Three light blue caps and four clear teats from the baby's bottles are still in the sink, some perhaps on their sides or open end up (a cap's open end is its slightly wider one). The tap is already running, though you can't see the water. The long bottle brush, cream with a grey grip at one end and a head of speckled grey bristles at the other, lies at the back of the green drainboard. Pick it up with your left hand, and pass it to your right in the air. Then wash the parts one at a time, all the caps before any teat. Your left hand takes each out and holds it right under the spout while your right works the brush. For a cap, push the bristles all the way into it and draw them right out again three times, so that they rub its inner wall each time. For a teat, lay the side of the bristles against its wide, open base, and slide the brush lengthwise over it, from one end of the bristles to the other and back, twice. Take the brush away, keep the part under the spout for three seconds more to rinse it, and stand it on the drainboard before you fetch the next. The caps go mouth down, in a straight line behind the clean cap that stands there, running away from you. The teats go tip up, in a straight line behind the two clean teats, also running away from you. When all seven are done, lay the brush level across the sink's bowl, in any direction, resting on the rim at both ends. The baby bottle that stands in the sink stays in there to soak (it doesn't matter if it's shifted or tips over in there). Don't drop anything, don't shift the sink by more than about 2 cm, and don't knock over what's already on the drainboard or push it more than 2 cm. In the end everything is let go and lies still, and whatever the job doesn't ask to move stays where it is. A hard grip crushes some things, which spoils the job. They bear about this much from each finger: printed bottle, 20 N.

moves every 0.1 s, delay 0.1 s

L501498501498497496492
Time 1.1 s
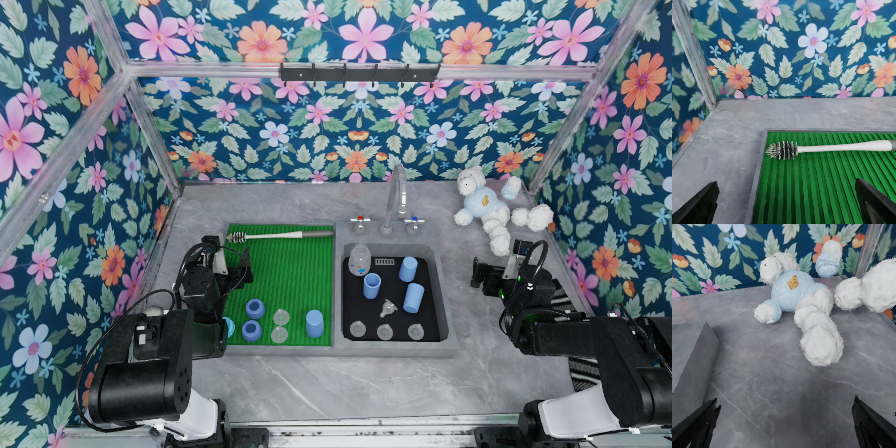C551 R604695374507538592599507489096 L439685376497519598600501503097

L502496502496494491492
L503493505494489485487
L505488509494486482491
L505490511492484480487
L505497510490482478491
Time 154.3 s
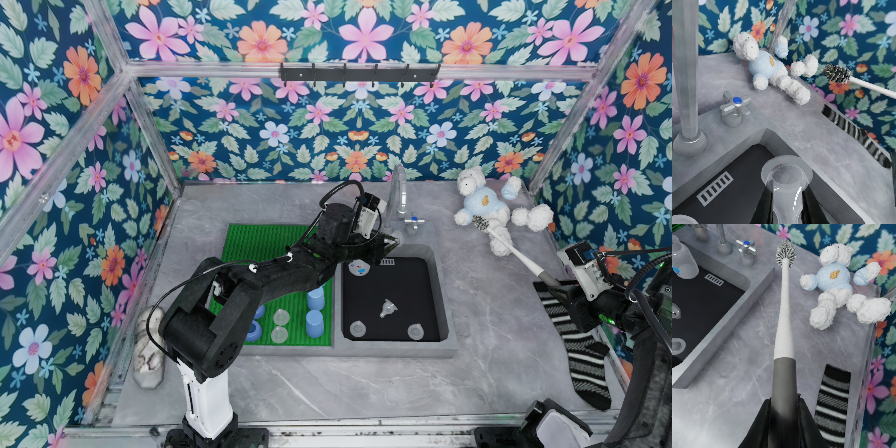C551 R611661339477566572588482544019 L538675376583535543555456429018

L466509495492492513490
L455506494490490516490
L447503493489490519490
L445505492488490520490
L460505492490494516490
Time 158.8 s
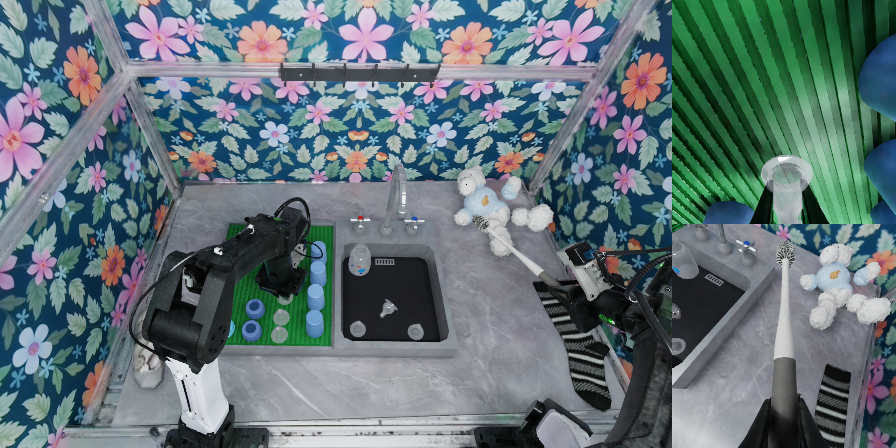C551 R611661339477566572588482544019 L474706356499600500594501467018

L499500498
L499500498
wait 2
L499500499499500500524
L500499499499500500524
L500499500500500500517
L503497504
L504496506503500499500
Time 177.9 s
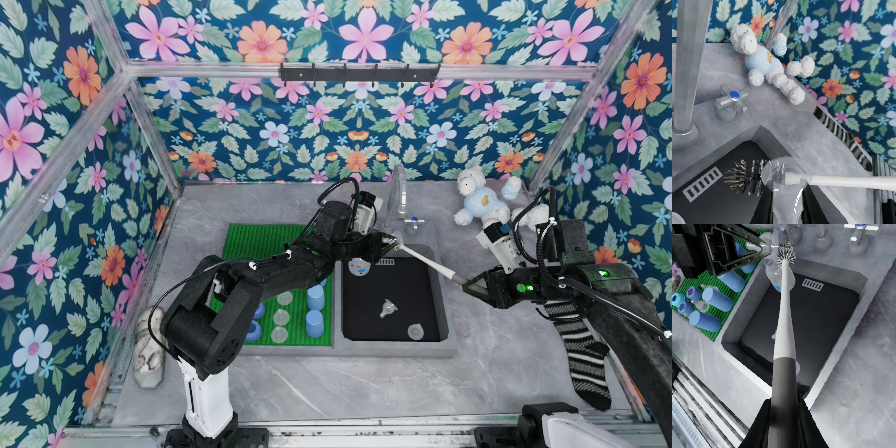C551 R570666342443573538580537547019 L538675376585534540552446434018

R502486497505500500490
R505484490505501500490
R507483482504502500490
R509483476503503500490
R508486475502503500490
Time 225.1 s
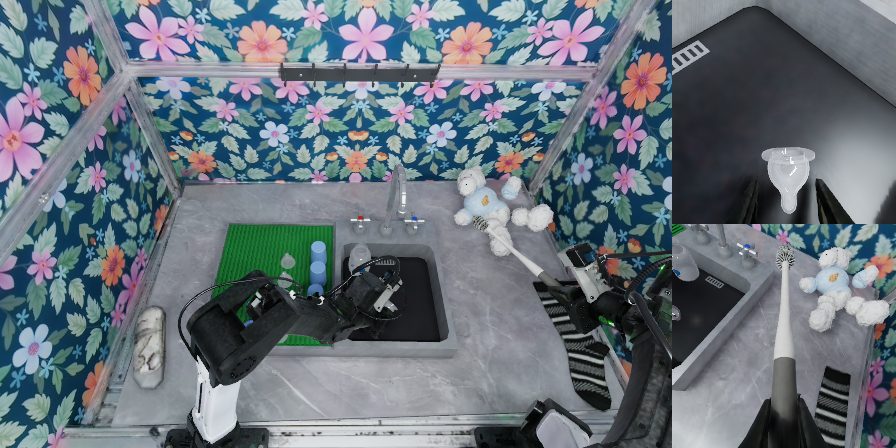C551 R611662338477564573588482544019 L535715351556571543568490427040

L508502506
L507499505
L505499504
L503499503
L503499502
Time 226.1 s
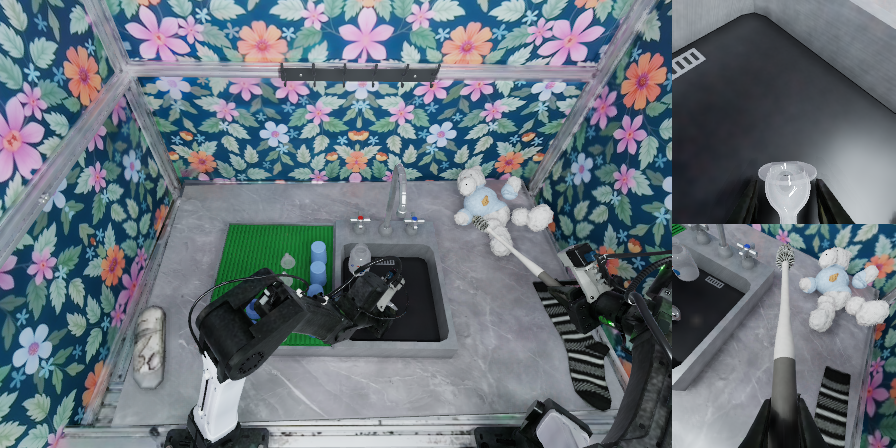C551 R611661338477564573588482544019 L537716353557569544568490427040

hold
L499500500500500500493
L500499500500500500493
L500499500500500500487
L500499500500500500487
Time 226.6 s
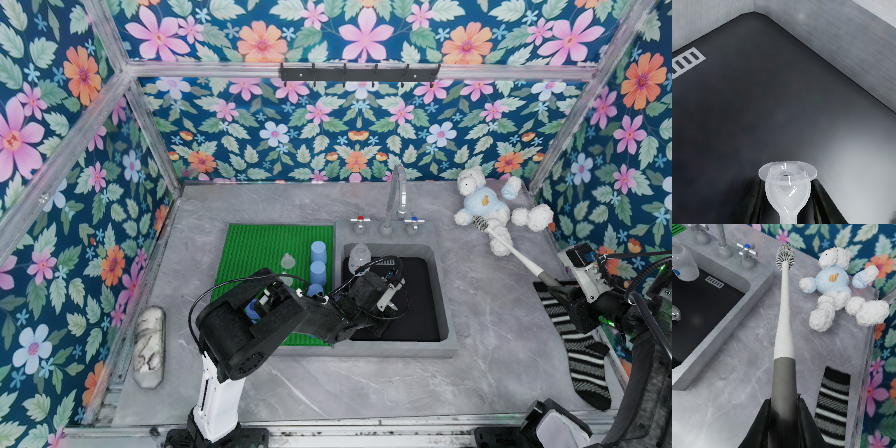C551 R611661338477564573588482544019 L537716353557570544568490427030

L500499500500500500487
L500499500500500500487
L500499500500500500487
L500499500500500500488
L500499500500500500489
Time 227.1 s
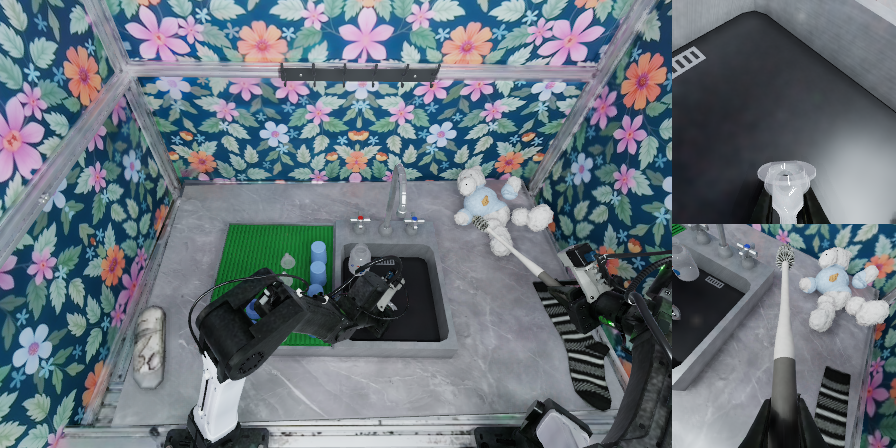C551 R611661338477564573588482544019 L537716353557570544568490427019

L500499500500500500493
L500499500500500500493
L506494503499500499493
L511488506498501498490
L519482513495504494490
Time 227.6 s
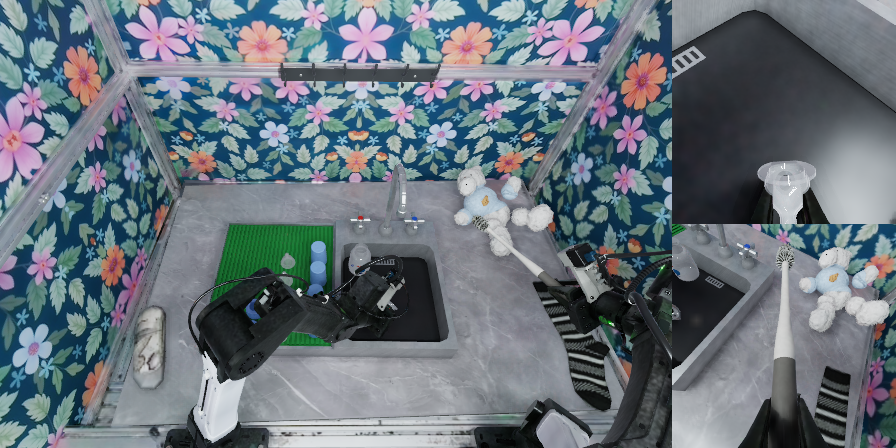C551 R611661338477564573588482544019 L538715354557570543568490427018

L523480516491507490490
R488498500499498499490 L520481518487510488490
R475496500498497498490 L512484520484511489490
R463493498497496496490 L502482518483512489490
R461490495496497495490 L498478514483514488490
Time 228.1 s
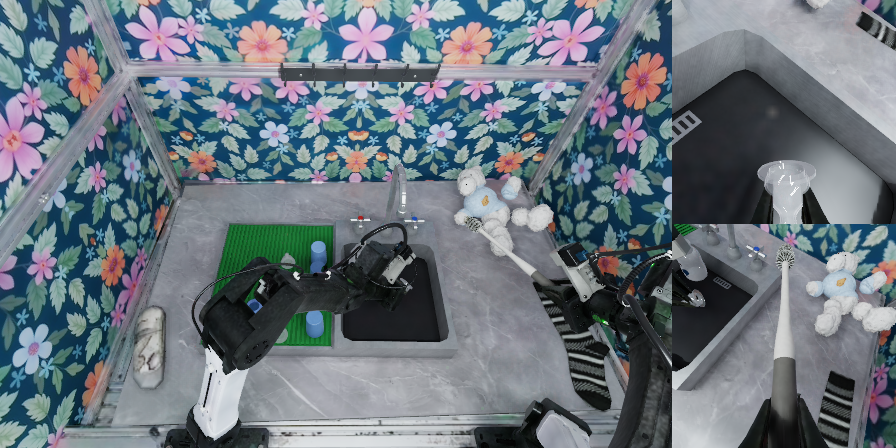C551 R603660338473565571584480551019 L546703364570564531559472424018

R476493496496502495490 L496484506486512491490
R482491495496504495490 L492483503486513491490
R482491492495505495490 L488481502486514490490
R484492493495505496490 L489483501488513491490
R486491492496505496490 L486477504491510493490
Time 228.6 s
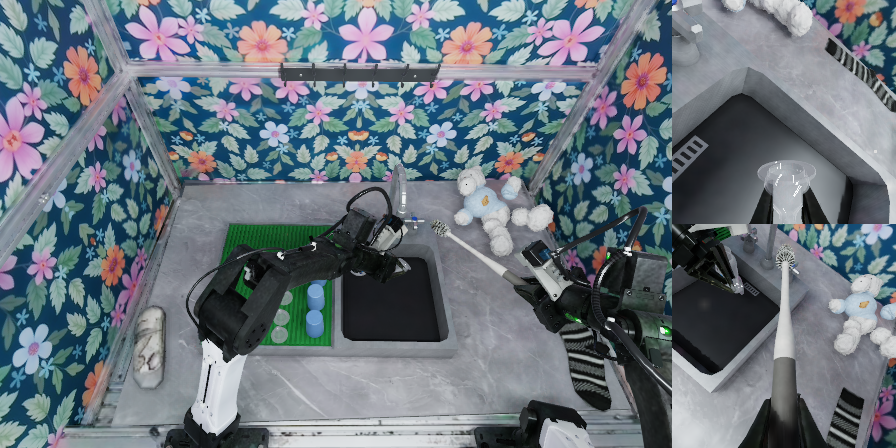C551 R588655336470568567576475560019 L543692371581557514546453425018

R491493494496507496490 L488477501493509495490
R491493495496506495490 L490476500494508496490
R495494497497506496490 L490480500496507497490
R497497502497506495490 L491483501497505498490
R497500505497505495490 L493486501498504499490
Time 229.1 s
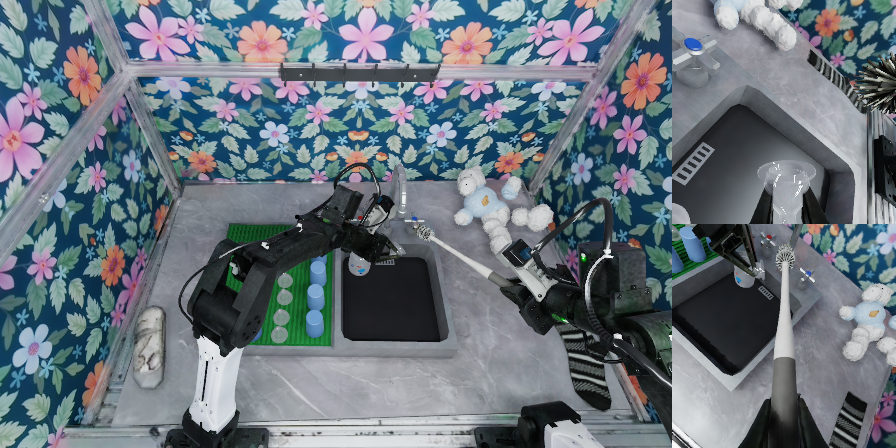C551 R581651333472572564575474561019 L539683373584554506540447426018

R495500507497503495490 L496486501499504499490
R497500508498504495490 L497488502500503499490
R498499507499503495490 L496490502500503499490
R498498506500503496490 L495493502
R498497506501503496490 L496493503
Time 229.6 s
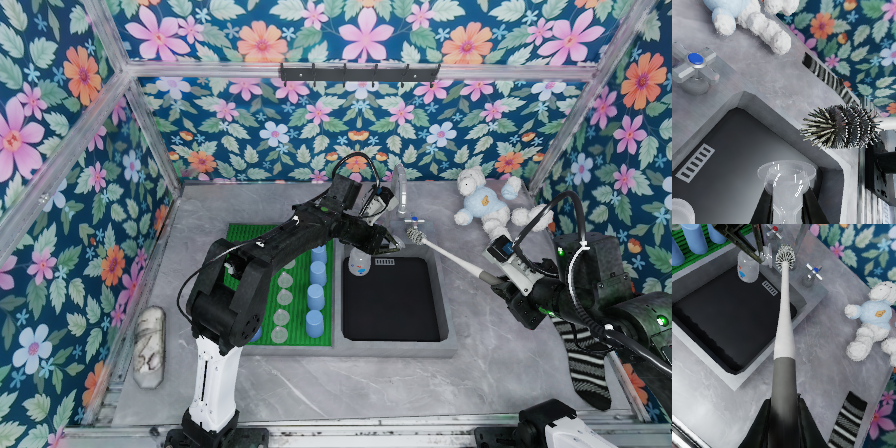C551 R578652334474575561572473564019 L539678374584554505539446425018

R498497506501502496490 L496492504
R499497506501502497490 L497494503
R502497505501503498490 L497498502
R503497504501503498490 L497502501
R503498503501503499490 L498502501
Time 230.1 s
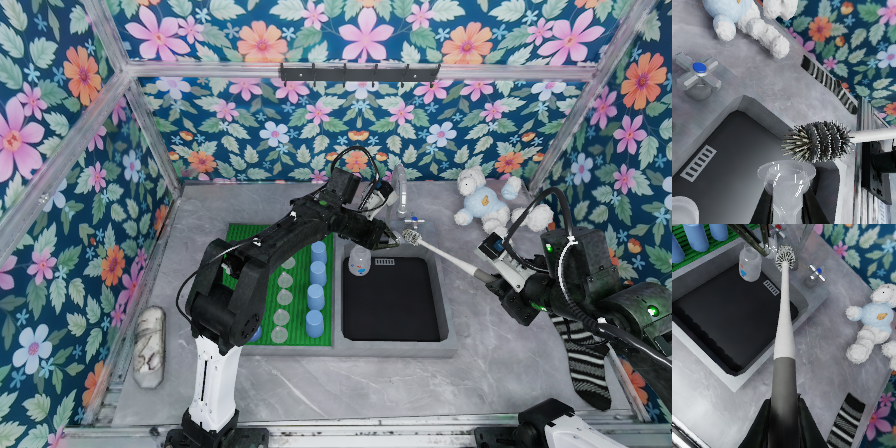C551 R576652336476577559571472565019 L539676375584555505539446425018

R502497502501503499490 L498502502
R502497502502503499490 L498501502
R502497502 L499502502
R502498502
R502498502
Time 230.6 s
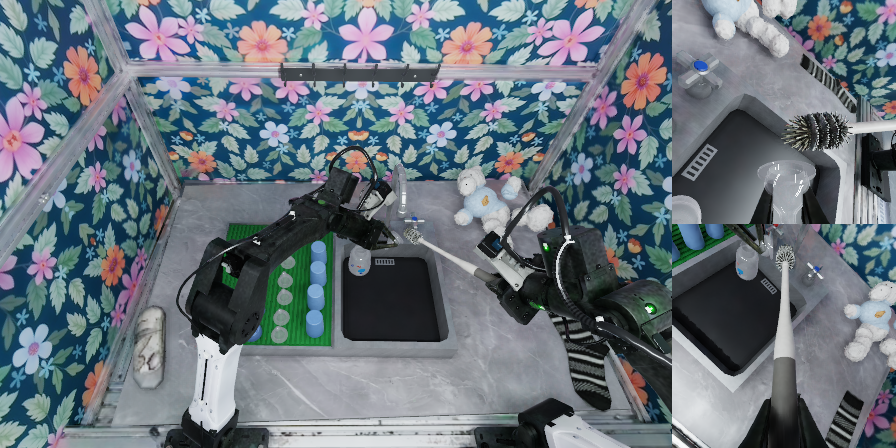C551 R577652336478576560572471563019 L538676375584554504538446425018

hold
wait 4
R497501498500497500490
R495503496501494500490
R494504495501493500490
R493506494501493499490
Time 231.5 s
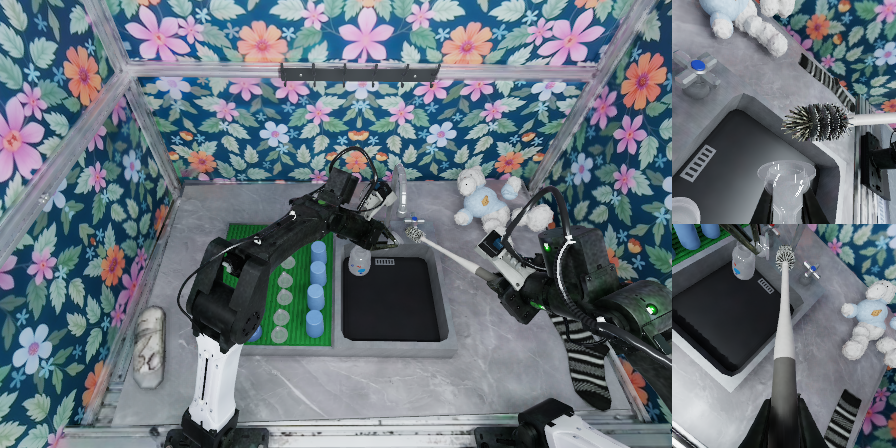C551 R577651336477575562572470563019 L538676375584554503537446425018

R493509494499494499490
R494511496498495499490
R494513503498496499490
R491514508498496499490
R487517515498496499490
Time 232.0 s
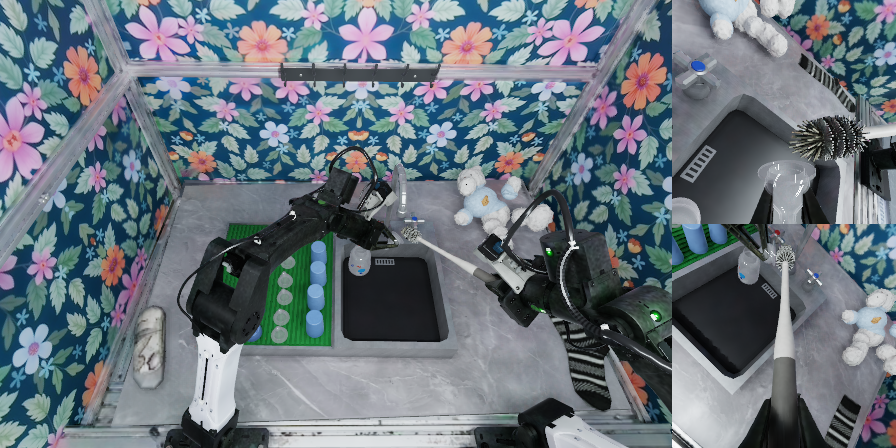C551 R575651336475574563570469564019 L538676375585553503537446425018

R483518520498496499490
R482520522498496499490
R483518521499496499490
R488514516499497499490
R491510509500497500490
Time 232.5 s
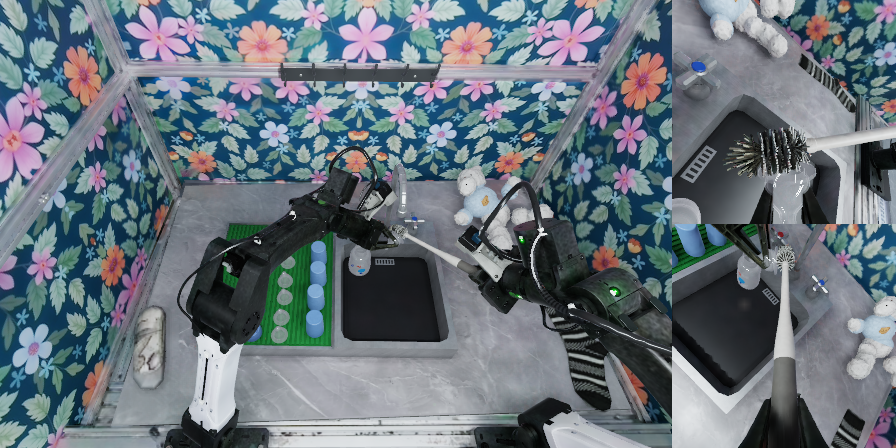C551 R570656344475575561568470566019 L538676375585553503537446425018

R495508503499497500490
R498507499499497499490
R502506491498498499490
R506504486
R510501478
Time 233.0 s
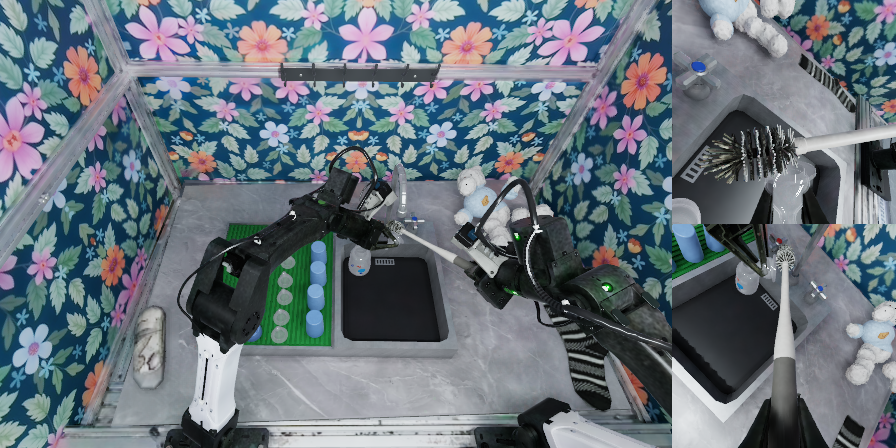C551 R570655344474574562569469566019 L538676375585553503537446425018

R513500473497499499490
R513502473496499498490
R512503476495499498490
R509505482495499498490
R506504487496499498490
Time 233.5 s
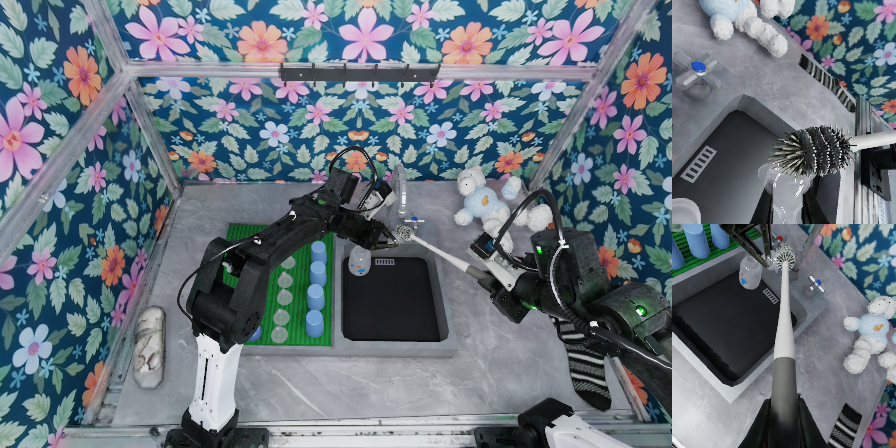C551 R574652337475574562569469565019 L538676375585553503537446425018

R500507496497498499490
R495509504497498499490
R490511513498497499490
R486513520499497499490
R485514523499496499490
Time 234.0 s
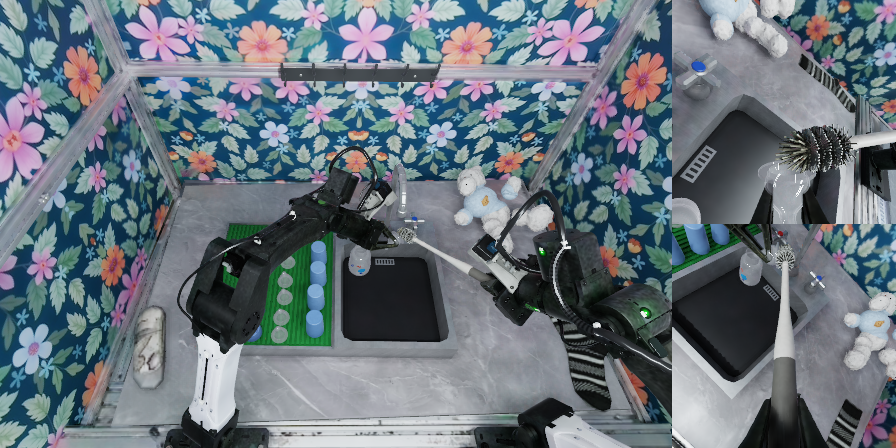C551 R573653338475575562569469565019 L538676375585553503537446425018

R484514521499496500490
R488513515499497500490
R490510509500497500490
R494509502500497500490
R497510499499497499490
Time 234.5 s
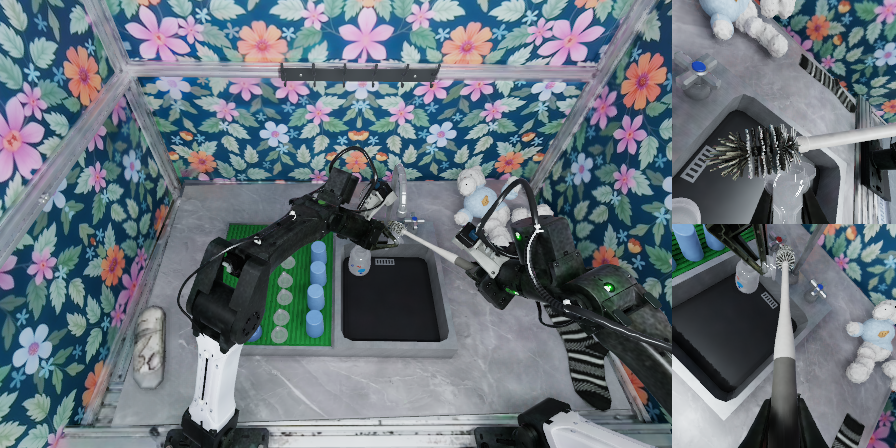C551 R569655345474574562568469566019 L538676375585553503537446425018

R502507492498498499490
R506504486498498499490
R511501478
R514500473497499498490
R513502473496499498490
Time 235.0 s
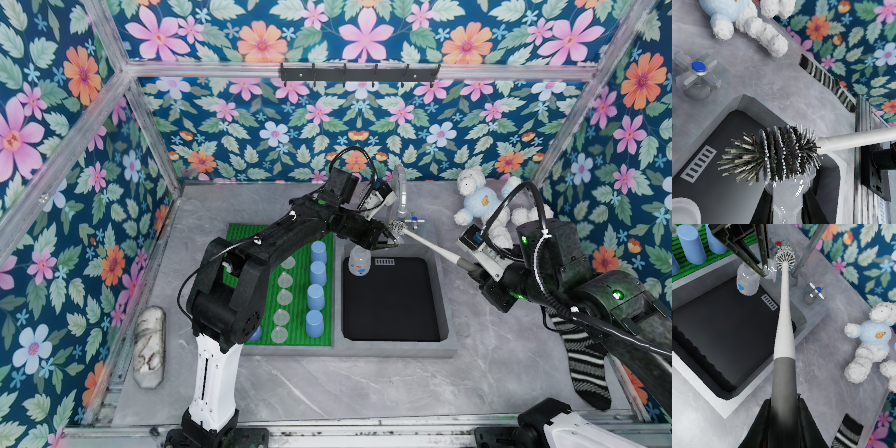C551 R571653341473573563569468565019 L538676375585553503537446425018

R512504476495499498490
R509505482495499498490
R507504487496499498490
R504503492497499498490
R503503495497499499490
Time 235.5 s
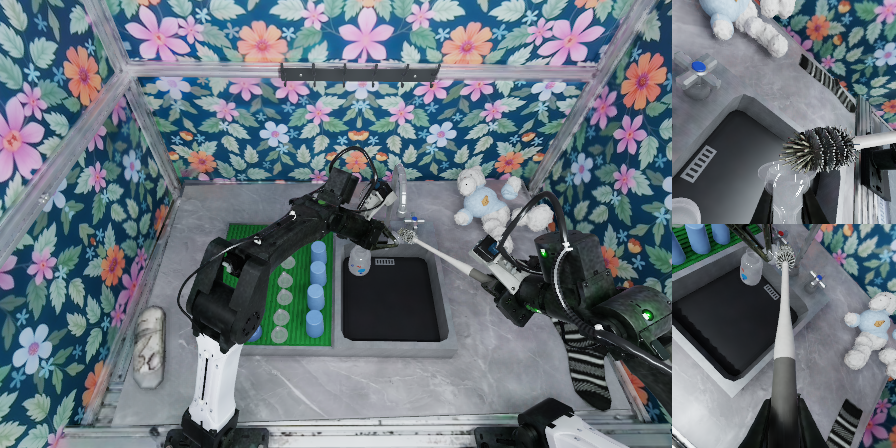C551 R575652336475574562569469565019 L538676375585553503537446425018

R506500498498501499490
R509498499498502499490
R514492493498504499490
R518489487497505499490
R527496485497503499490
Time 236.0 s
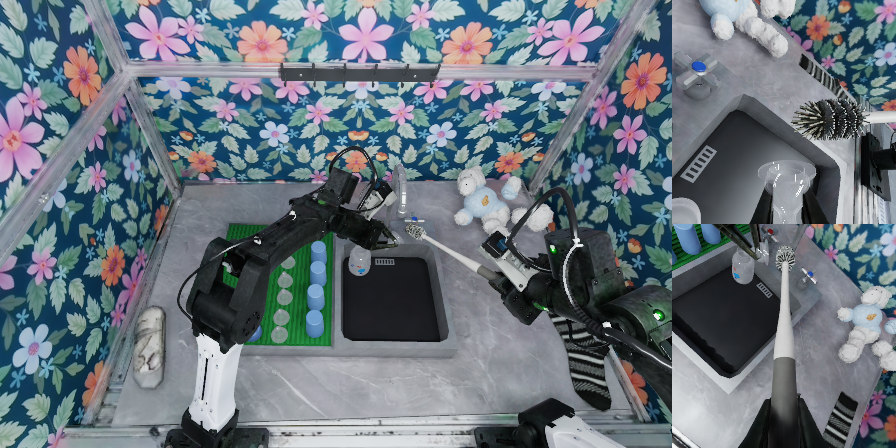C551 R579649336478574564573469561019 L538676375584553503537446425018

R534505484497501498490
R537517490497500501490
R531524496497497505490
R513524498497493505490
R508524503499492508490
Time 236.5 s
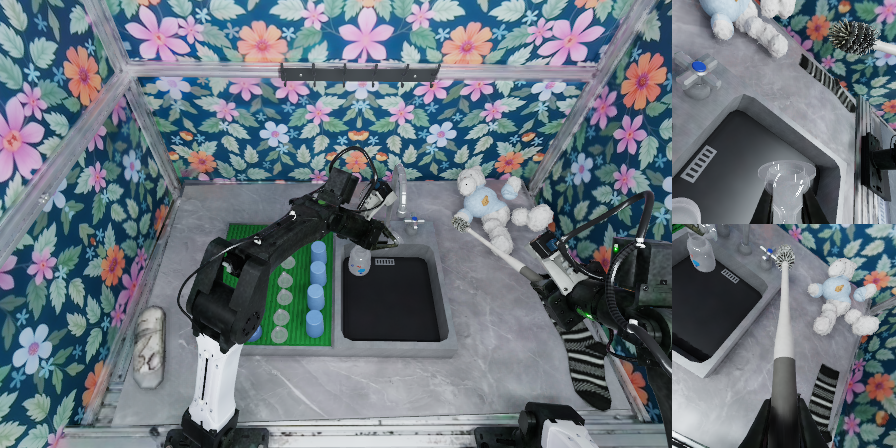C551 R598650333489573568583469546019 L538676375584553503537446425018

R507521507502492509490
R516521510503496510490
R513518509504495509490
R508515508505494509490
R505513506505494508490
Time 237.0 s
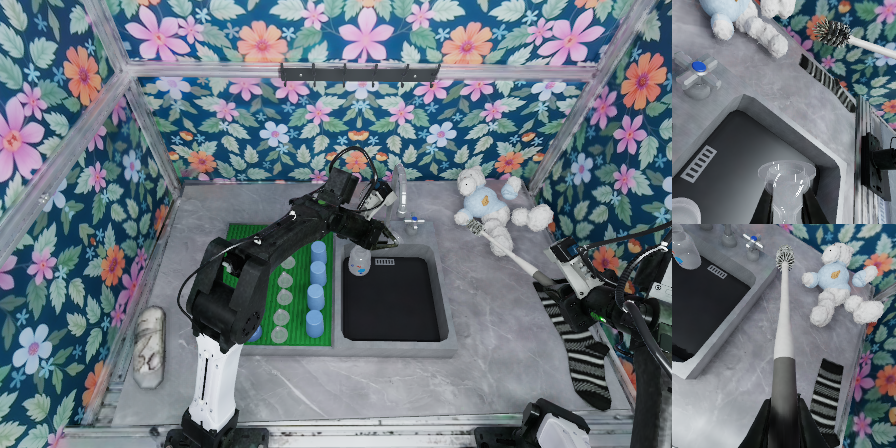C551 R606656336485570570587475544019 L538676375584553503537446425018

R503511505505495507490
R501510504504495506490
R500510503503495506490
R499510502502496506490
R499511502501496506490
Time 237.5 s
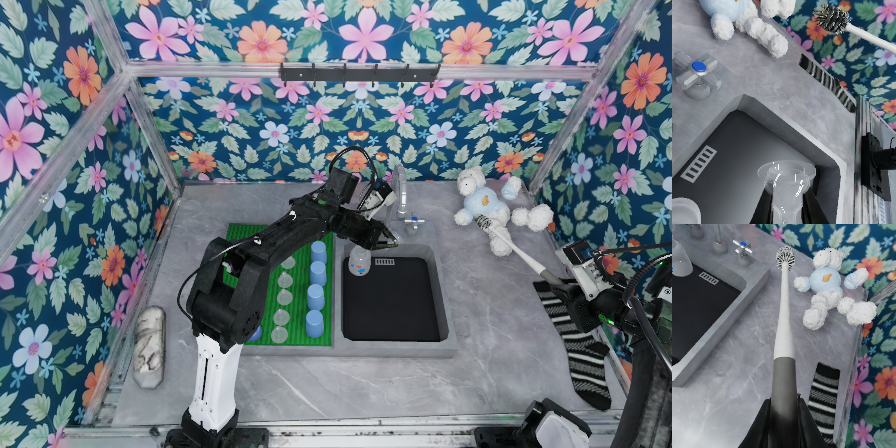C551 R611658337483566574588476542019 L538676375584553503537446425018

R499511501501497506490
R500511501501497506490
R497510500500497506490
R494509500500496506490
R492508499500496505490
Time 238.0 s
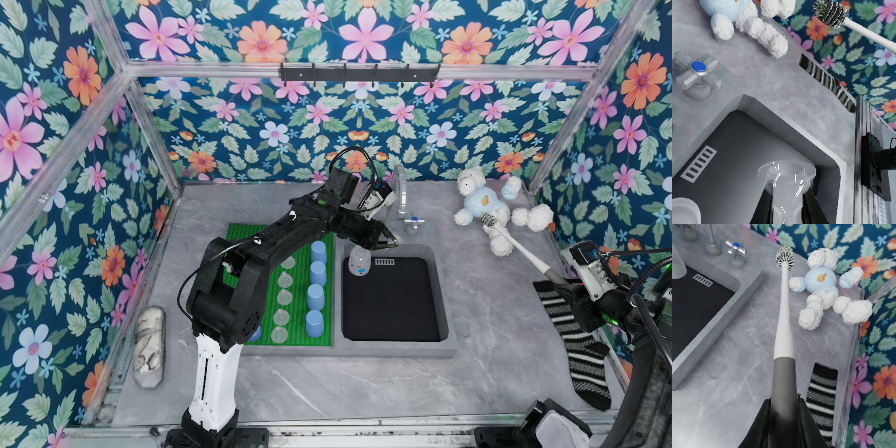C551 R613659338483564575588476540019 L538676375584553503537446425018

R492508498500496505490
R493508498499496505490
R493509498499496505490
R493507498499497504490
R495506498499498504490
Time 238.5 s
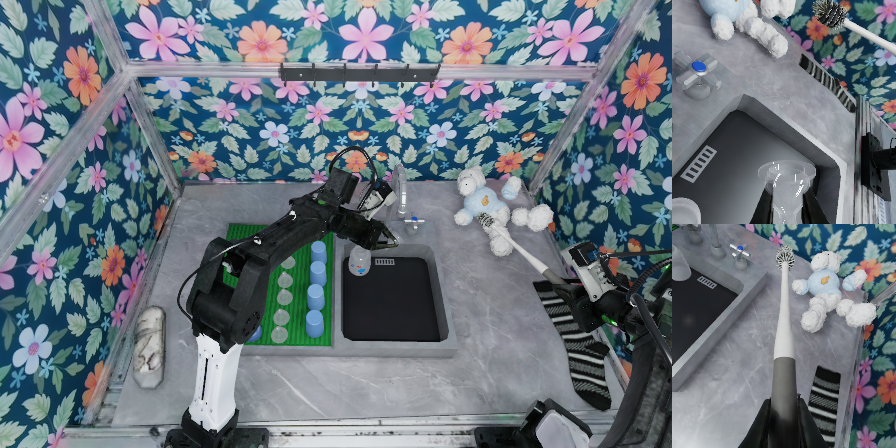C551 R612660338479563574588479543019 L538676375584553503537446425018

R497502498
R498501499
hold
hold
hold
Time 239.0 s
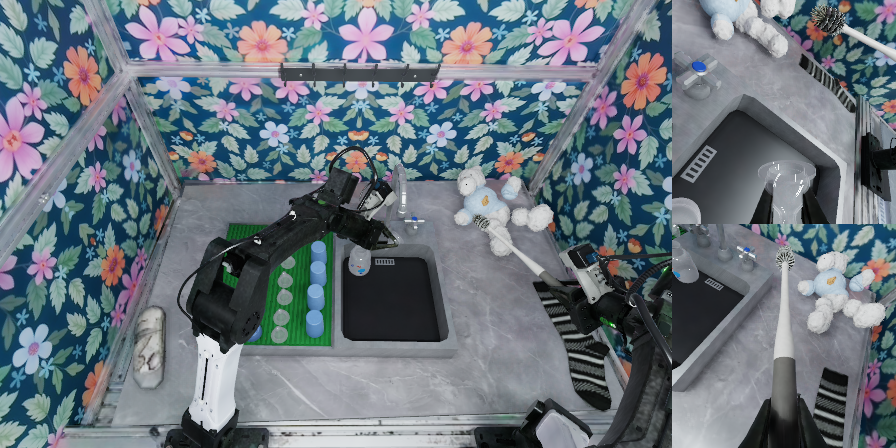C551 R611661338477563574588481544019 L538676375584553503537446425018

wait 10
L493502502495496500490
L487504505491492500490
L480506507486487501490
L475508509482483501490
L473507508480481501490
L473503508480481501490
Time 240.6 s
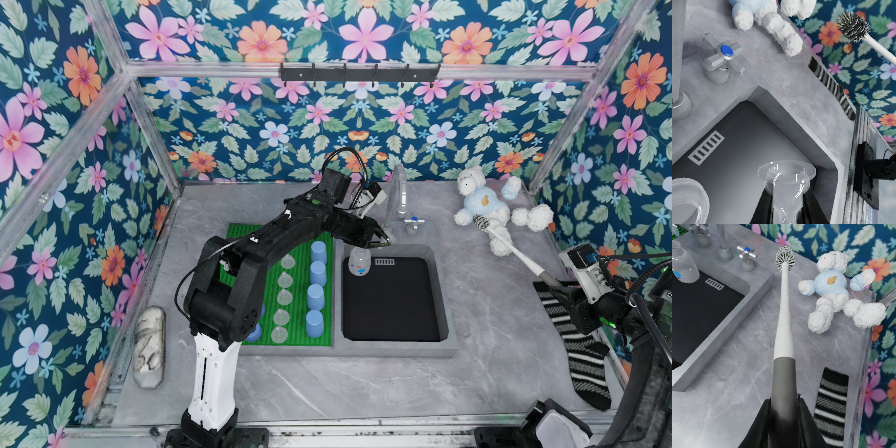C551 R611661338477563574588481544019 L532680378583556506548436440018

L473498508481481500490
L472495507481480500490
L470496505480480501490
L470497504479480501490
L469498504478480502490
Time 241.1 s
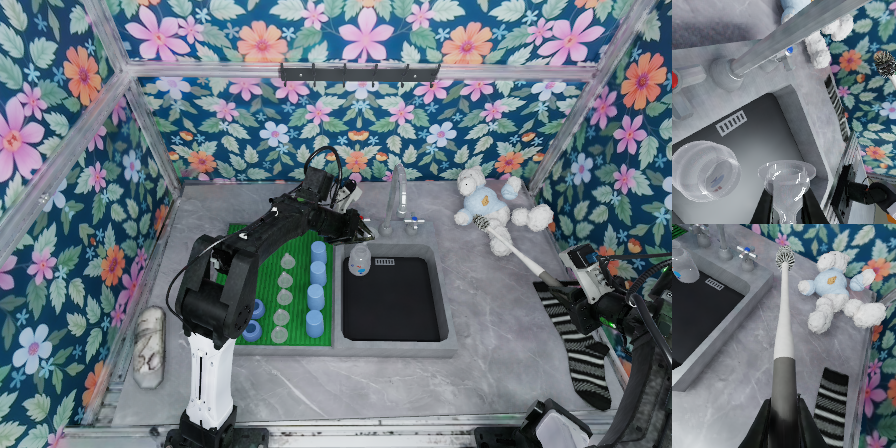C551 R611661338477563574588481544019 L523681383580558513559426469018

L468498503478480502490
L468497503478480502490
L469494504479480501490
L469492505480480501490
L469491505480480501490
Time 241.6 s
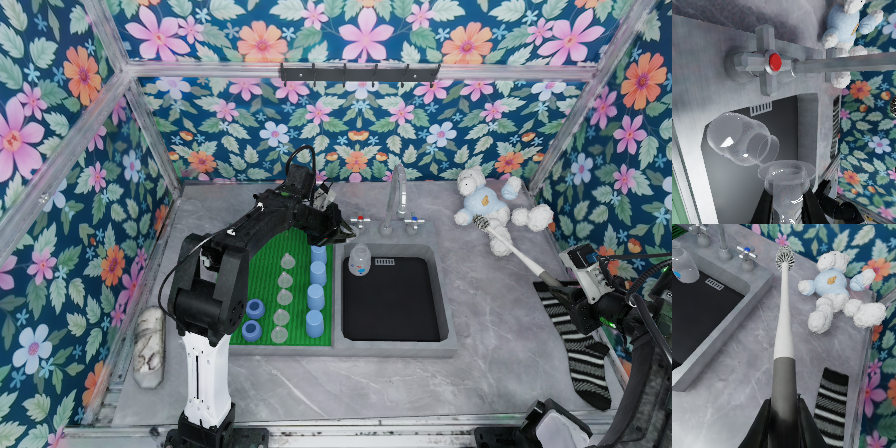C551 R611661338477563574588481544019 L511683386575564516564424507018

L469493505479480501490
L469495504479480501490
L469499503478480501490
L469504502477480502490
L470507501476480502490
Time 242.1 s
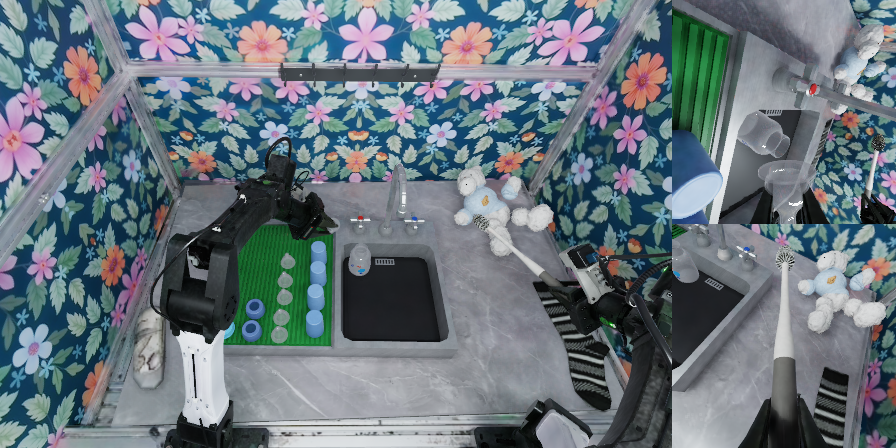C551 R611661338477563574588481543019 L500680390570568520559428537018

L471511501475480502490
L471516500473480502490
L471518499473479502490
L472518498473479502490
L473518497473479502490
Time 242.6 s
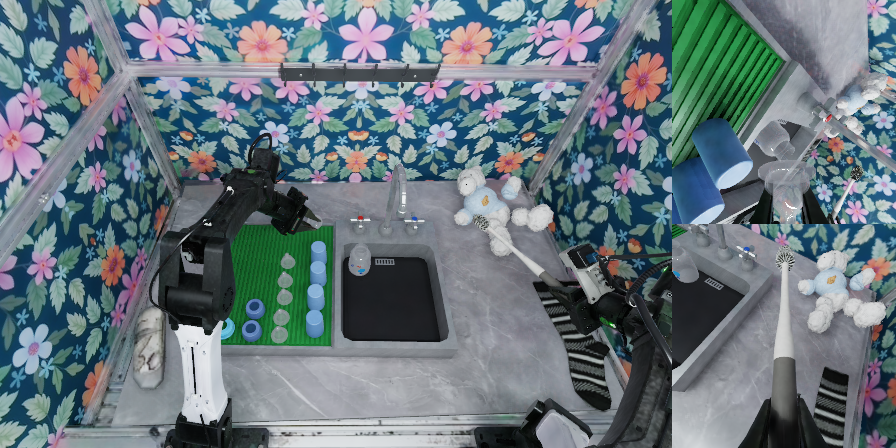C551 R611661338477563574588481543019 L491682393566573519549440563018

L474518498474480502490
L475519497474480502490
L476521496473479502490
L477521495473479501490
L479522495473479501490
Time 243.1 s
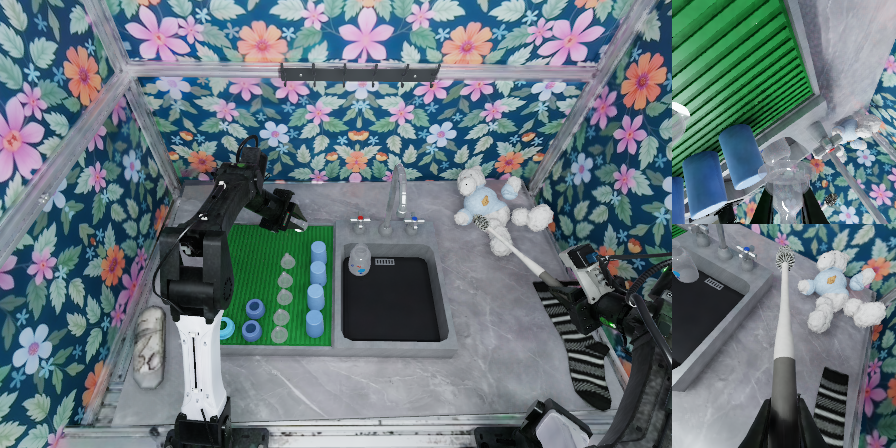C551 R611661338477563574588481543019 L482687396561578515532458585018

L481523494473479501490
L483523493472479502490
L485523492472479502490
L487525491472478502490
L489525488473479501490
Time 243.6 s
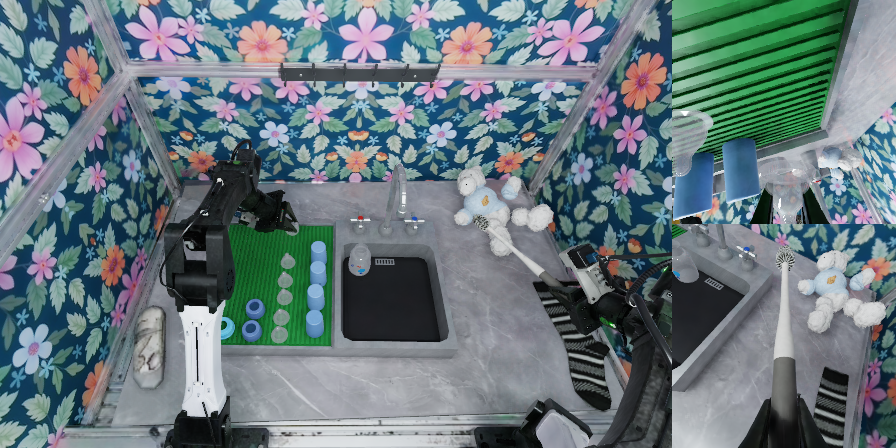C551 R611661338477563574588481543019 L478693398558581510511480597018

L491521488477483501490
L493519489483489501490
L494516490488493501490
L495516490490496501490
L495518490491497501490
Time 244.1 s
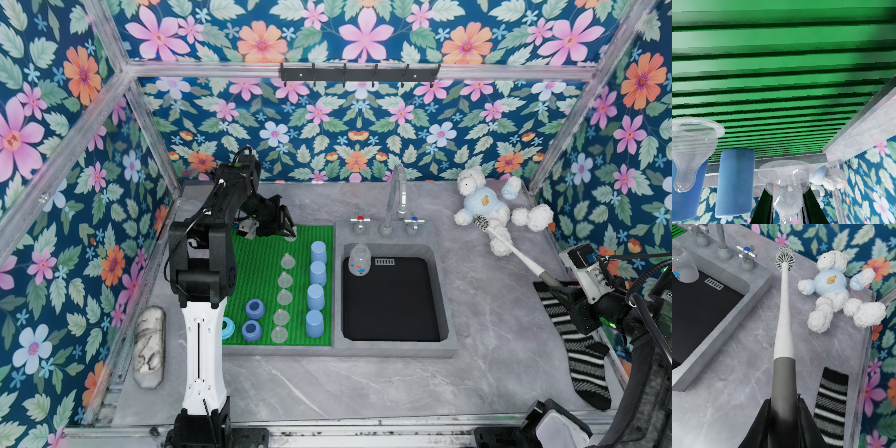C551 R611661338477563574588481543019 L477697398556582507499493600018

L495521490492497501490
L495522490492497501490
L495521489492497501490
L495516490492498501490
L495514490492498501490
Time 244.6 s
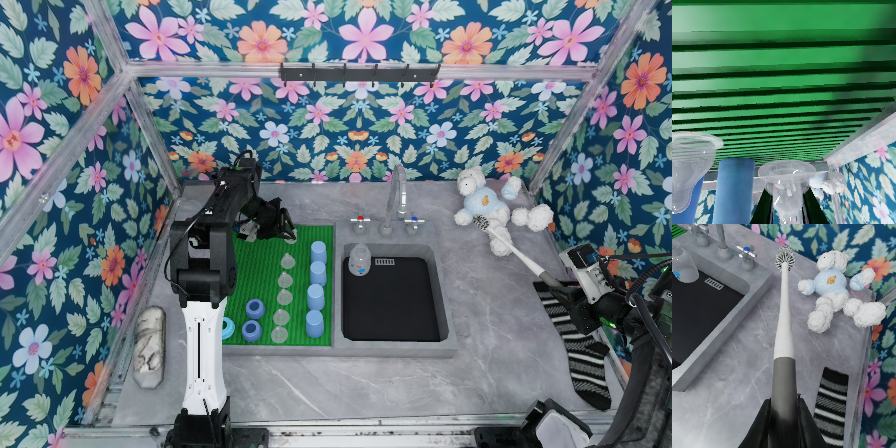C551 R611661338477563574588481543019 L477700398556582507498493600018

L495513489492498501490
L496512489492498501490
L496511489492498501490
L496511489493498501490
L497510490493498500490
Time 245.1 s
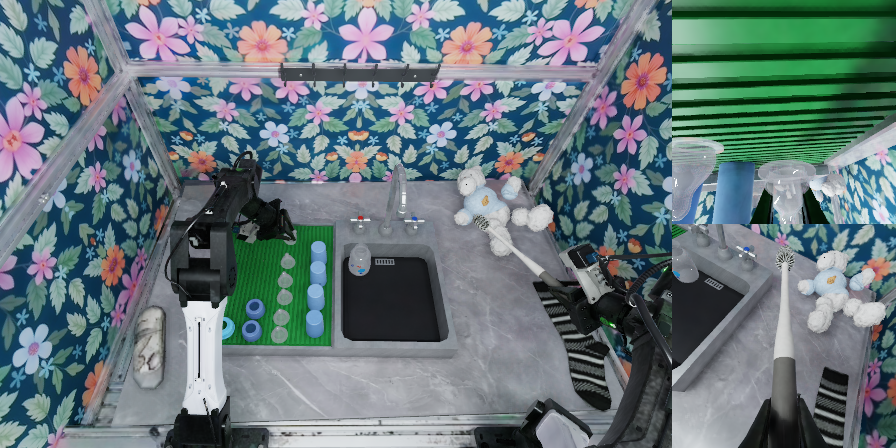C551 R611661338477563574588481543019 L476702397556583505497496600018

L498506493495499500490
L500501497
L501498499
L501497500
L501497500
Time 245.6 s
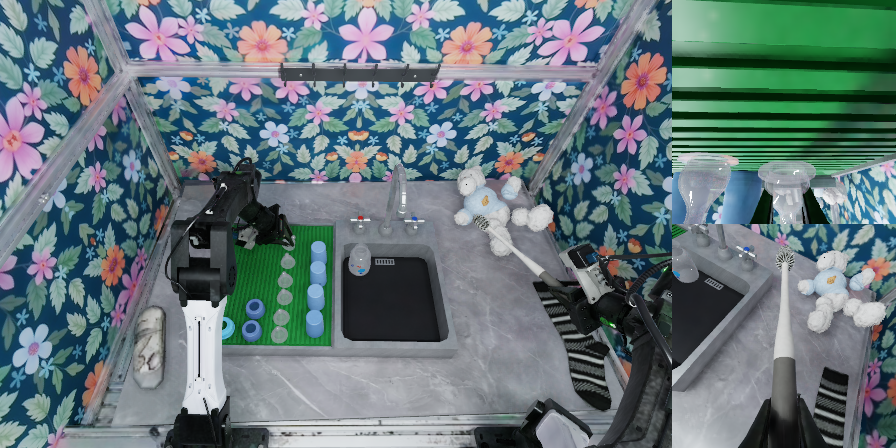C551 R611661338477563574588481543019 L475704395556583502496501600018

L501497500
L501497500
L501497501
L501498501
L501498502
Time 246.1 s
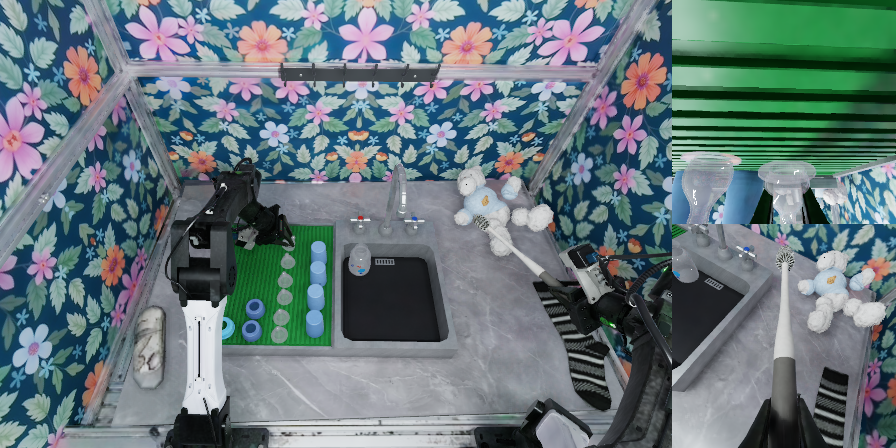C551 R611661338477563574588481543019 L475704394556583501496502600018

L501498502
L501498502
L501498502
L501498502
L501498502502500500524
L501497502502500500524
L501497502502500500517
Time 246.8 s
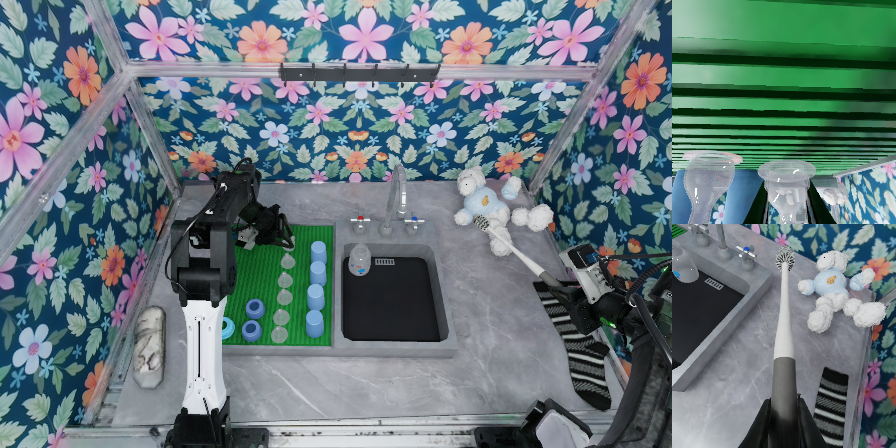C551 R611661338477563574588481543019 L475703395556583501496501600040

L500497501
L500497501
L500498500
L500498500
L500498499
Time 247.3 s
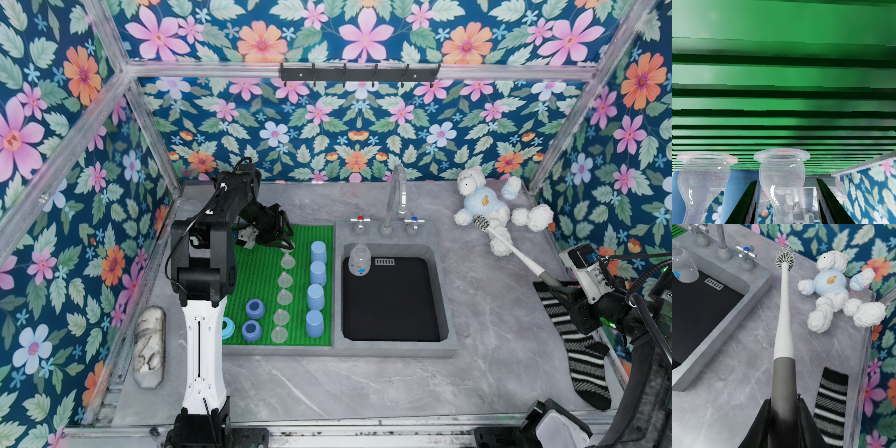C551 R611661338477563574588481543019 L475703395556583502496500600040

L500498499
L500498499
L500498499
L500498499
L500498499
L500498499
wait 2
